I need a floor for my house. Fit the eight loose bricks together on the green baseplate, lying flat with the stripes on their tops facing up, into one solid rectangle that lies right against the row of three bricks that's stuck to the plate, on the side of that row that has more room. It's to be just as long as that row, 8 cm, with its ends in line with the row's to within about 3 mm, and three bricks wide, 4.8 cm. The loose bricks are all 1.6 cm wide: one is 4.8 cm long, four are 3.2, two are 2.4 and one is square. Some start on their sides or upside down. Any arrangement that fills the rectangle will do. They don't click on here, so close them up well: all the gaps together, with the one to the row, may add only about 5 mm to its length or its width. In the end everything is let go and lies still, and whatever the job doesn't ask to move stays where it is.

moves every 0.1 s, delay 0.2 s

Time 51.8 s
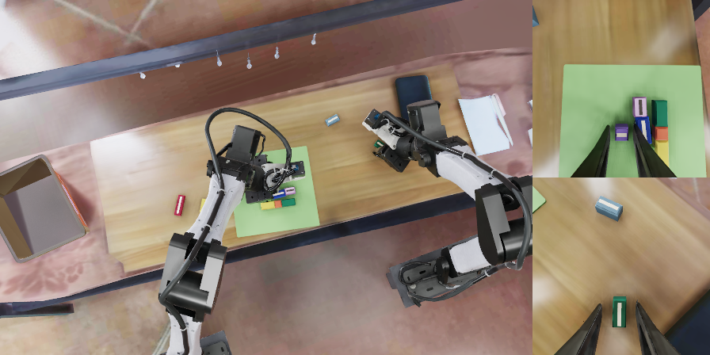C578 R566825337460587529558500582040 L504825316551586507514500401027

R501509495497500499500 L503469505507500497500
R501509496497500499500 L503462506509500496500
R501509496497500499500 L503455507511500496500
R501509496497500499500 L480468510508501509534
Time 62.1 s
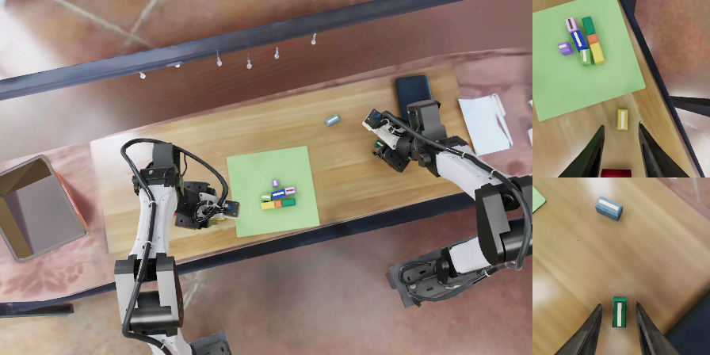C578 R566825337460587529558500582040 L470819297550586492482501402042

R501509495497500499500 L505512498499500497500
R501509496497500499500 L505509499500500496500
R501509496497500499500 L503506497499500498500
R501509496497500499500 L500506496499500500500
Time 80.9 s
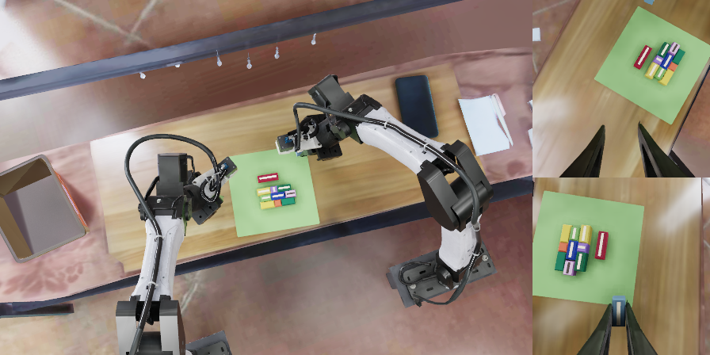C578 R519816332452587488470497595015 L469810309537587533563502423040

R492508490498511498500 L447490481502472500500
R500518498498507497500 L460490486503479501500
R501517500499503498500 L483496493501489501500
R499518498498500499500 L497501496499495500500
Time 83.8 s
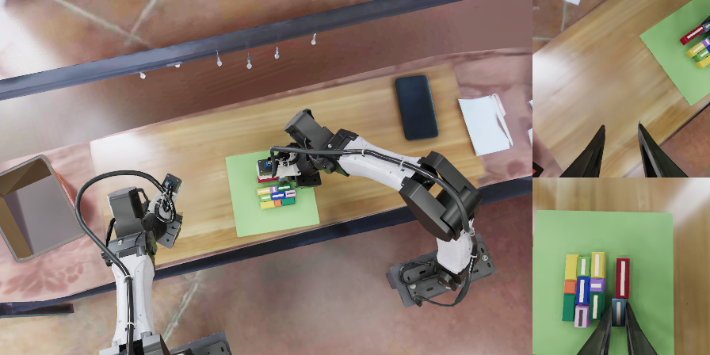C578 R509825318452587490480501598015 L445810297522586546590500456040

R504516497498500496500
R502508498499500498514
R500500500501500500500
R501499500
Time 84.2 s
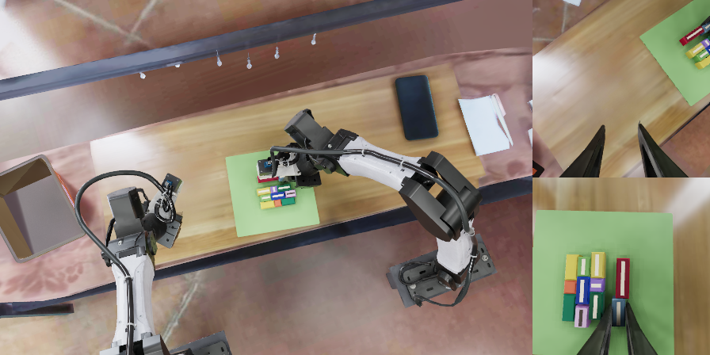C578 R509825318452587490480501598017 L445810297522586546590500456040

R501499501501500500494
R496486502503500503494
R492472504505499507500
R491464505507499509500
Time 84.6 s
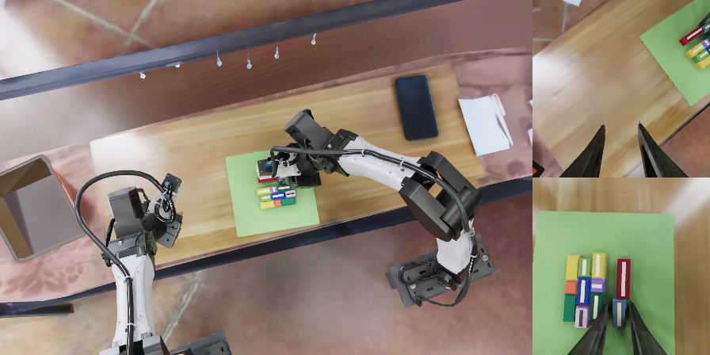C578 R509825318451587489480501598024 L445810297522586546590500456040

R490457506508499510500
R491461499499503516540
R492468492489506521540
R486488474482504526540
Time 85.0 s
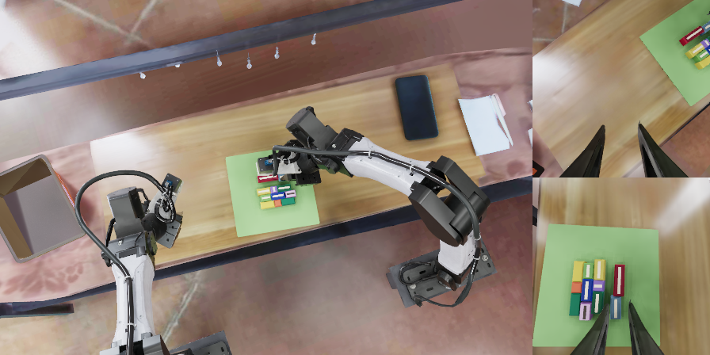C578 R507818319446584493480495598033 L445810297522586546590500456040

R481503464478502530531
R484509466482501527519
R489513472485500522500
R496518481489500511500
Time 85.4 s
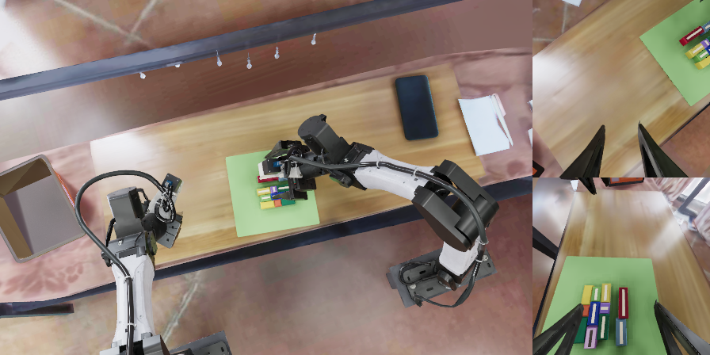C578 R500815315422562490483494598089 L445810297522586546590500456040

R501521488491500502500
R501518494495500499500
R499516497499499500500
R499515497
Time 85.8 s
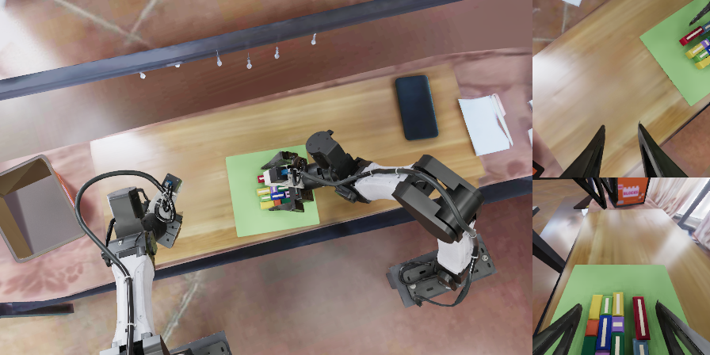C578 R499820310414549486484499599091 L445810297522586546590500456040

R500515497
R502516498499500498500
R504518499499501496500
R506522498498502495500
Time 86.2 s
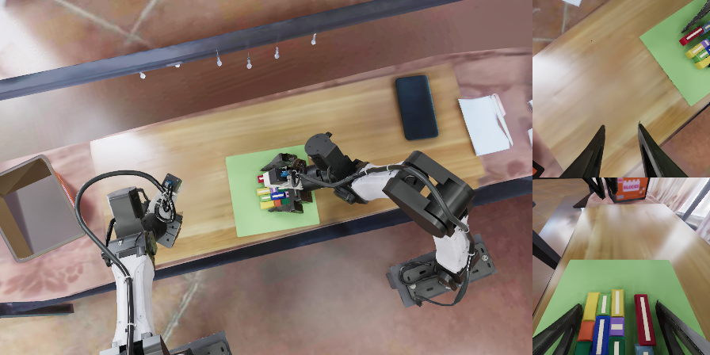C578 R498824310414549486483499599091 L445810297522586546590500456040

R507526498497502494500
R507526498497502493500
R508525498497502492500
R508524498498502493500
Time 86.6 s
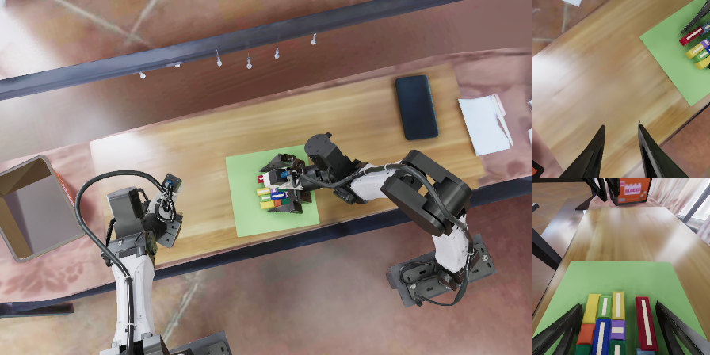C578 R498824310413547485482499598091 L445810297522586546590500456040

R507523499498502493500
R507524499498503493500
R507523499498503493500
R508524499498503493500
R508524498498502493500
R506515500500502494483
R503506502501502496483
R503506505502503497473
R503505507503504497481
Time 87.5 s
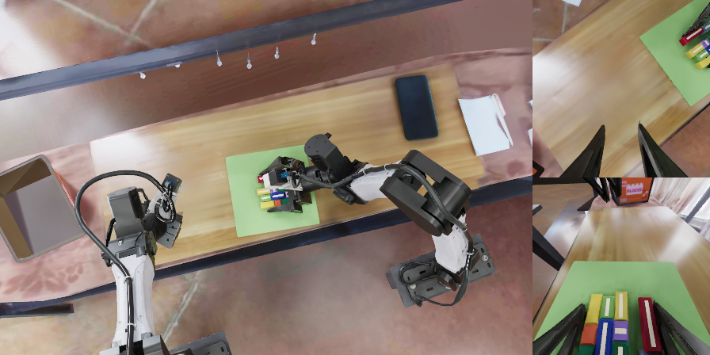C578 R498825309413547483481500598079 L445810297522586546590500456040

R503506507502505496491
R503506507502505496494
R503505507503505496522
R503505508503505496522
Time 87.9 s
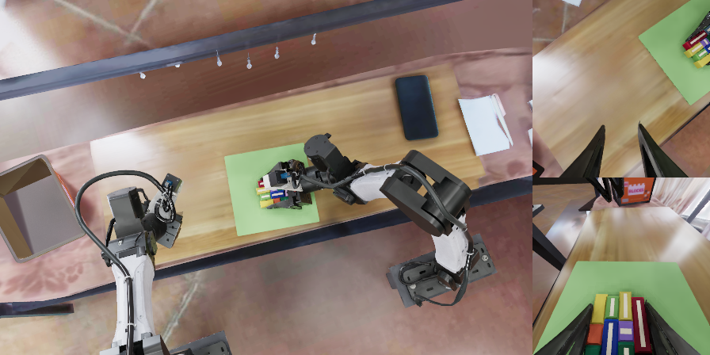C578 R498824308414547482480500598063 L445810297522586546590500456040

R503505506502504497513
R503504505502503497500
R500491505503502501500
R497477505505501505500
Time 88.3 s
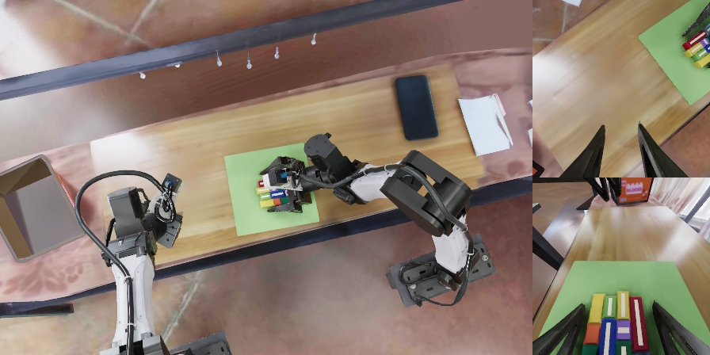C578 R498824309414548484481500598084 L445810297522586546590500456040

R495469506507501506500
R494462508508501508500
R500469517503514503460
R508480525498528497460
R520489530494544496460
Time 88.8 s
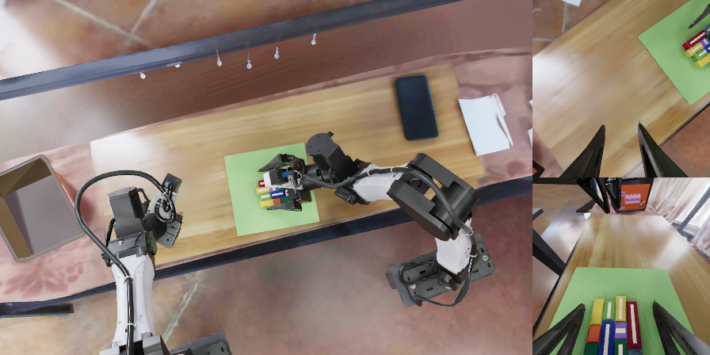C578 R497819310412545486482495598073 L445810297522586546590500456040

R527492534494555497464
R536492535495564501476
R541489537497571505494
R544486534500572507500
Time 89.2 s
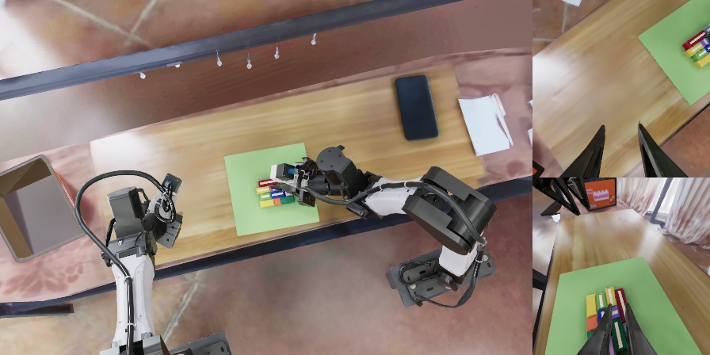C578 R502817314414549516517498599011 L445810297522586546590500456040

R546484532501572509500
R535482529503564510500
R524481526504557511500
R510479523506542511500
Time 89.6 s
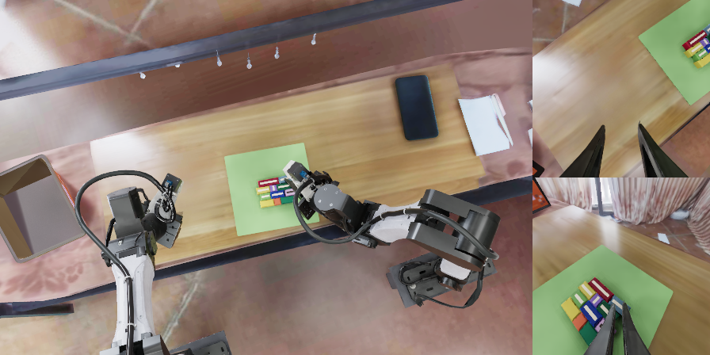C578 R511819317439552560569498572007 L445810297522586546590500456040

R502483518506530510500
R508499510504518504500
R510510504502510501500
R505513502502505501500
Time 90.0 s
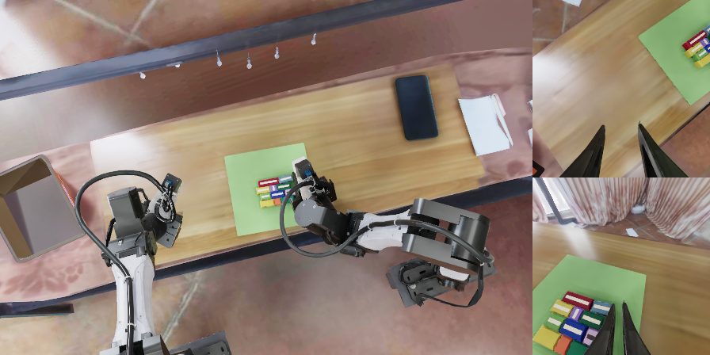C578 R515819320463550578590498544007 L445810297522586546590500456040

R502514501501502500500
R502515500501501499500
R501512500501500499500
R503512500500500498500
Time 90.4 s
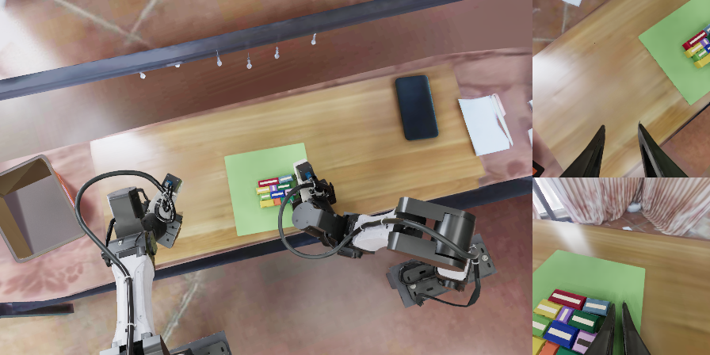C578 R515824320465550579591498542007 L445810297522586546590500456040

R507516498499500495500
R509519498498500493500
R510521497498500492500
R510521497498500493500
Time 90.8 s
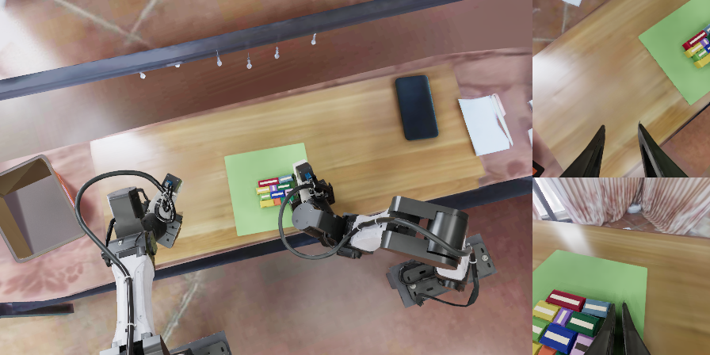C578 R515824320464548580591499542007 L445810297522586546590500456040

R510521497498500493500
R510520497498500492500
R510520497497500492500
R509520497497500493500
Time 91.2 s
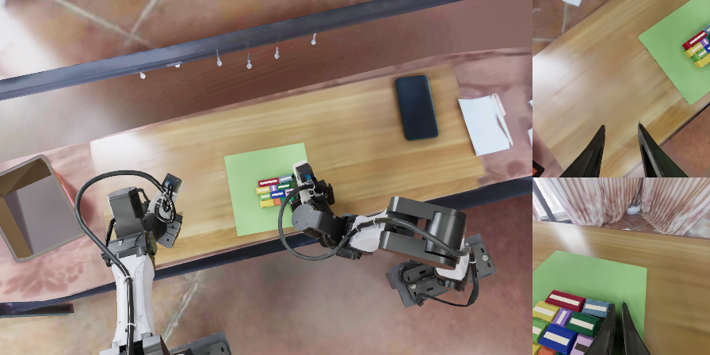C578 R515824320465547581591499541007 L445810297522586546590500456040

R509519498497500493500
R509519497497500493500
R509519497497500493500
R505509498498500496500
R502499500499500499500
R502499500
R502499500
R502499500499500500513
R501499500500500500513
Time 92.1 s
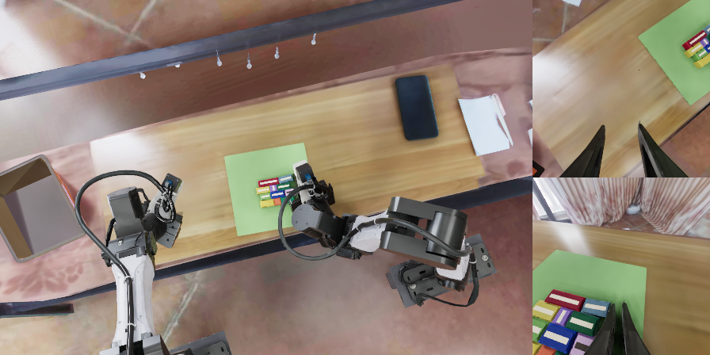C578 R515824320465548580591498541007 L445810297522586546590500456040

R501500499499500500512
R501500499499499500506
R501500499499499500508
R500500499499499500506
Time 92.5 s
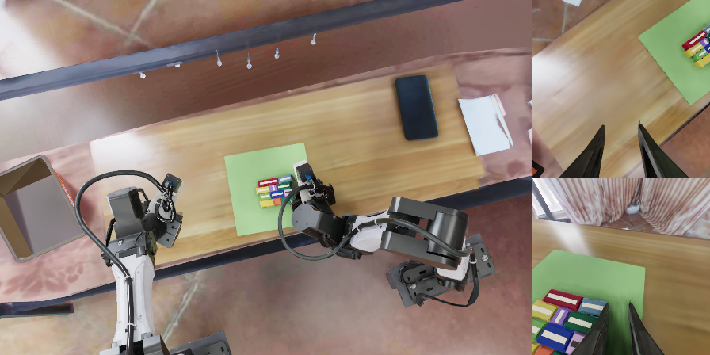C578 R515824320466548581591498541023 L445810297522586546590500456040

L504498504502491498468
L508496508505482497468
R500499499499499500484 L524503512509474493487
R500499499499499500484 L536513515512469490500
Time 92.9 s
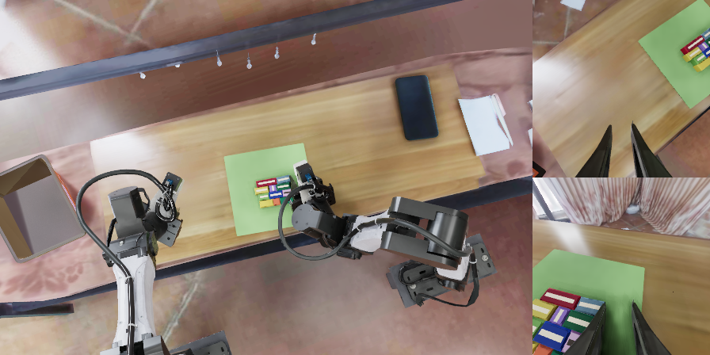C578 R515824320465548581591498541030 L446809299522584550590502457015

R497487501501500504492 L547526516513468489500
R495474503503501508500 L549534516514467490500
R492458504505501512500 L547535516514470492500
R490444506506502516500 L542537513513473495500
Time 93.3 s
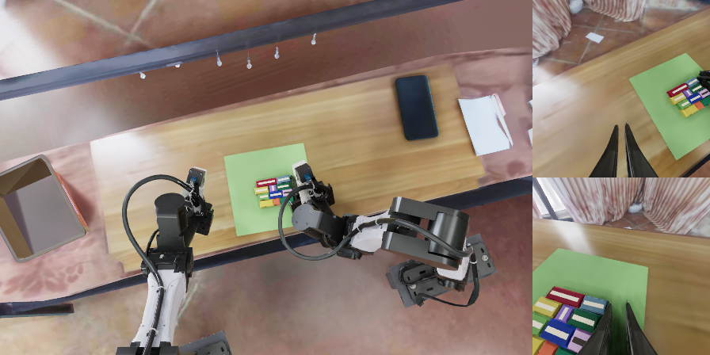C578 R514824320463549579590499543015 L464807310517565574596504474007

R502455505499486503513 L532525515511478497500
R515471503492470488513 L525516518509484498500
R538474513490455479519 L506518509504488500500
R548467519490444480513 L496523500500492501500
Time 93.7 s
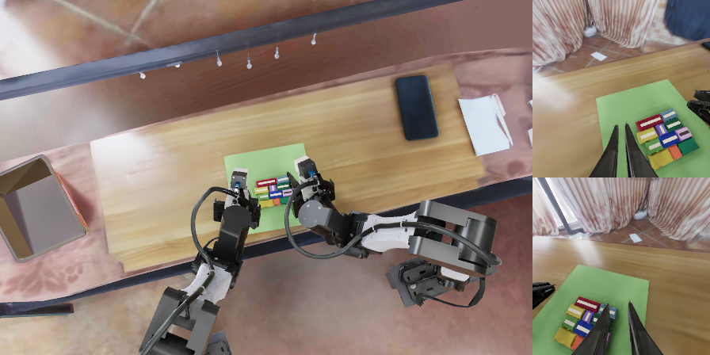C578 R514813320456548576587504549024 L485815315511549587599500487007

R561473527490445480506 L492529495496496502500
R561479535491446482500 L494532493495499503500
R545478537495461489500 L496530494496500503500
R535482537497476493500 L497528494496500502500
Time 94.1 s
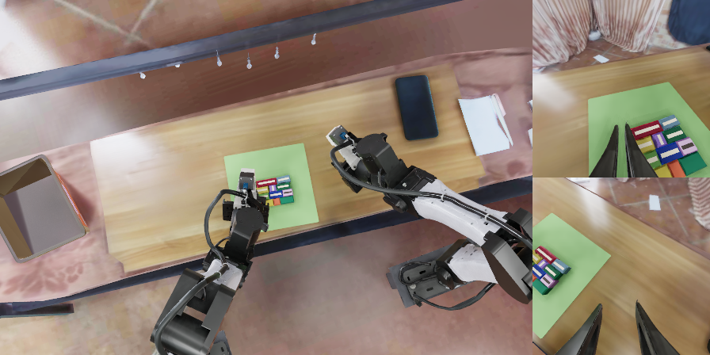C578 R543812328455580540564498576039 L488819317508545589600500491007

R514492516500483496500 L496529492494500504500
R500500502501488498500 L494530490492500504500
R494499499503492500500 L494528490492499504500
R494497504503496501500 L493529490492499505500
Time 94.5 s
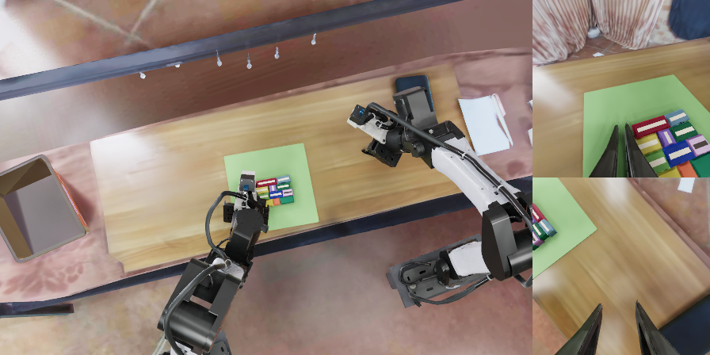C578 R556811334456588520545502589040 L488824317508547588600500490007

R496497504502498501500 L493529490492499505500
R496497504 L493528490492499504500
R496497504 L493528490492499504500
R496497504 L493528490492499504500
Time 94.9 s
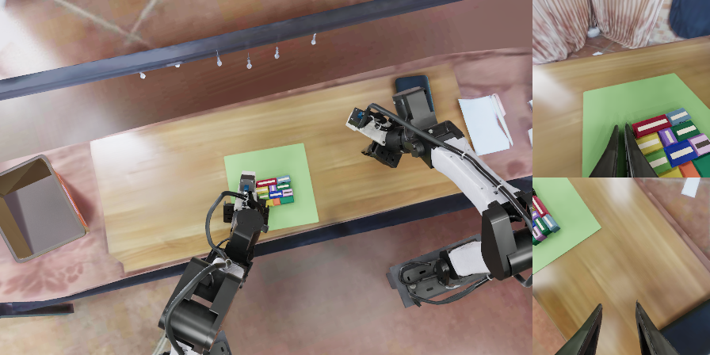C578 R556811334456588519541501591040 L488824317508547588600500490007

R496497504 L493528490492499504500
R497497504 L493528490492499504500
R497497504 L493528489492499504500
R498497504 L493528489492499504500
R498496504 L493528490492499504500
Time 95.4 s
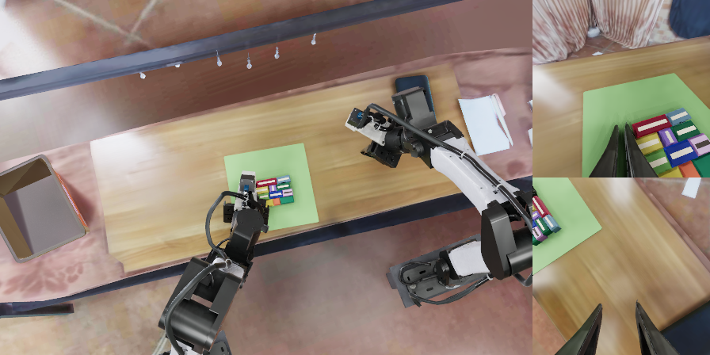C578 R555811334455588518541501591040 L488824317508547588600500490007

R498496504 L493528489492499504500
R498496504 L493528489492499505500
R498496504 L493528489492499504500
R498496504 L493528490492499504500
R498496504 L493528489492499505500
R499496504 L493528489492499505500
R499497504 L493528489492499504500
R499498502 L493528489492499504500
R500499502 L493528489492499504500
R500499502 L493528489492499505500
R500499501 L493528489492499505500
R500498501 L493528489492499504500
R500498501 L493528489492499504500
R500498501 L493528489492499504500
R500498502 L493528489492499505500
R500498501 L493528489492499505500
L495518492495499503500
L496507495497499502500
L496508495497499502512
L496508495497499502512
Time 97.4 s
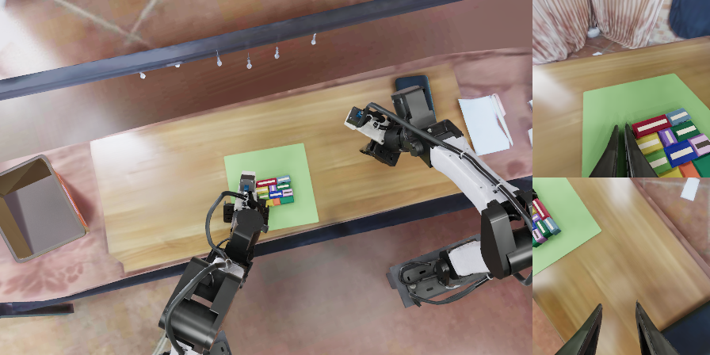C578 R555810335455587519540501592040 L488824317508547588600500490007

L495508496497499502511
L495508496497499502506
L494507496497498502508
L494507496498498502506
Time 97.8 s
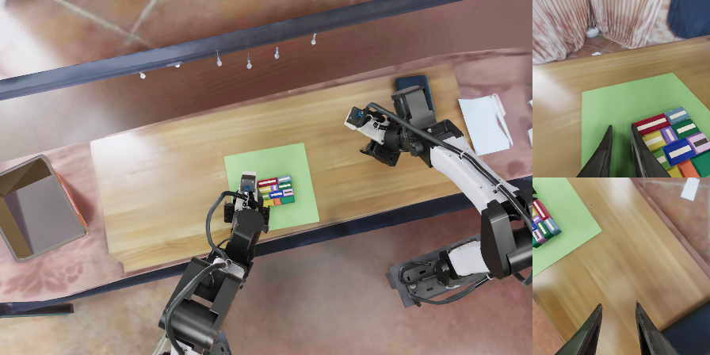C578 R555810335455587519540501592040 L488824317509547588599500490022

L494507496498498502500
L494507496498498502500
L494507496498498502485
L495507496498499502485
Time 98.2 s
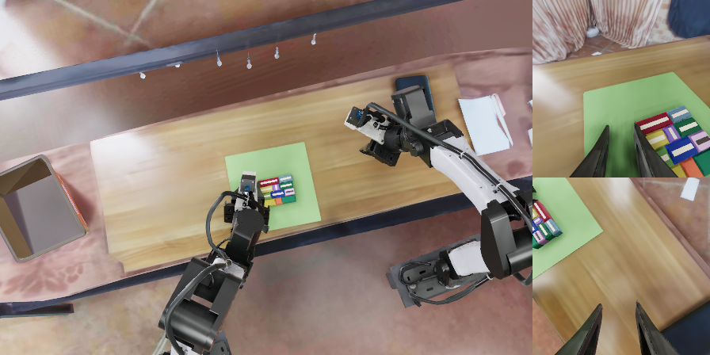C578 R555810335455587519540501592040 L488824316509547588599500490029

L497492500502499500492
L499478504505499498500
L500464506509499496500
L501454508511499495500
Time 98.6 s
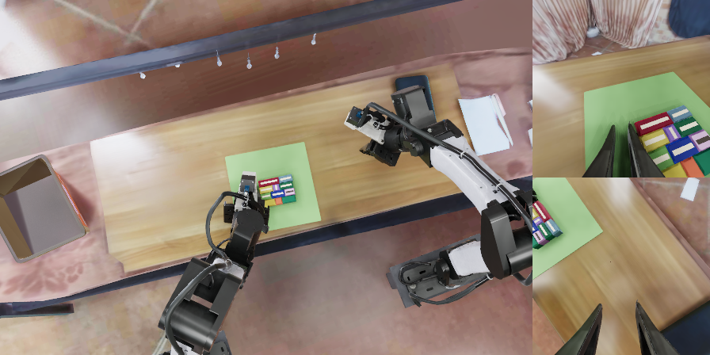C578 R555810335455587519540501592040 L488823316509546588599500490014

L495460508506495499500
L490467509501492502500
L493478500490491501500
L498482492484491499500
